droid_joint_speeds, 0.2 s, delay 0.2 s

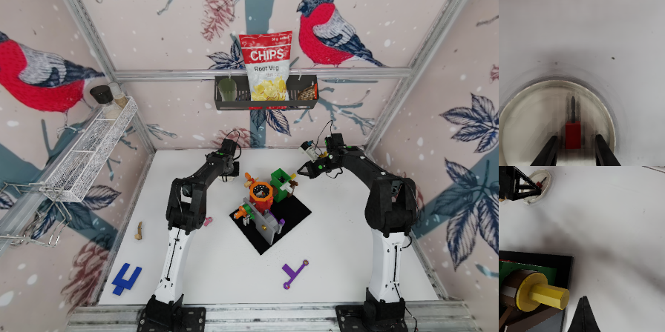R joints 4 130 109 -44 -39 -25, 516 -161 90, 27 66 -71, 67 -65 -36, 0. L joints -17 143 120 -37 -6 -12, 582 155 17, 49 -4 -87, -6 -100 1, 34. Camera -51 62 798, 65 0 -76, -1 -100 -1

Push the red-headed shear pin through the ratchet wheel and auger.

[0.00, 0.00, 0.00, 0.00, 0.00, 0.00, 1.00, 0.00, 0.02, 0.03, -0.01, -0.01, 0.00, 0.62]
